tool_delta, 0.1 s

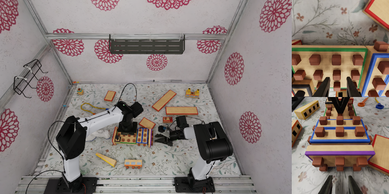R 56 858 374, -88 47 6, 7 1 100, 27. L -109 815 386, 1 100 1, 100 -1 -7, 28. Camera 890, -1 77 63, 100 1 0

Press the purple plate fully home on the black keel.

R501501501500500499499 L500500500500500500499
